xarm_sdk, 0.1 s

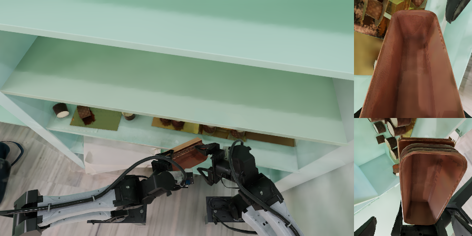R 157 -71 174, 48 70 -52, -61 -16 -78, 91. L 160 23 136, 73 -44 -52, -63 -15 -76, 74. Camera -84 20 917, 48 -2 -88, 0 -100 2
right.set_servo_cartesian([157.1, -71.5, 173.8, -124.1, 20.4, -47.9])
right.set_gripper_position(843)
left.set_servo_cartesian([160.3, 22.6, 136.0, -124.4, -22.8, -106.6])
left.set_gripper_position(686)

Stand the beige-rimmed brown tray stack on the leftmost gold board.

right.set_servo_cartesian([158.7, -73.5, 168.9, -125.0, 20.2, -49.1])
right.set_gripper_position(848)
left.set_servo_cartesian([164.1, 24.9, 140.5, -123.3, -22.4, -105.3])
left.set_gripper_position(649)
